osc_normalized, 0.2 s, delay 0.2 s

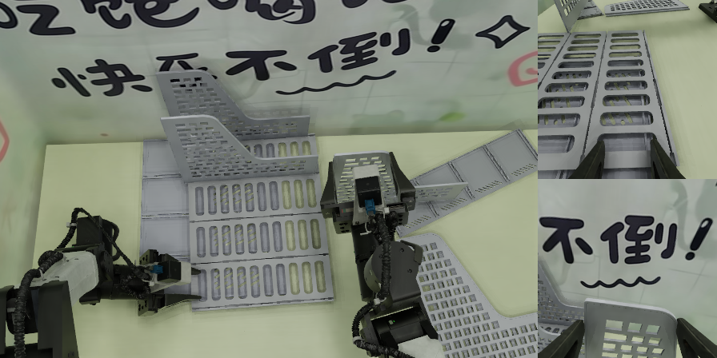R 380 -173 256, 100 4 0, 4 -98 18, 83. L 267 98 25, 1 -90 -44, -100 0 -1, 40. Camera 56 -22 1050, 36 -2 -93, -5 -100 0

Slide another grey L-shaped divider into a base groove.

[-0.002, -0.002, 0.004, 0.000, 0.000, 0.000, -0.50, 0.000, 0.000, 0.000, 0.000, 0.000, 0.000, 0.14]
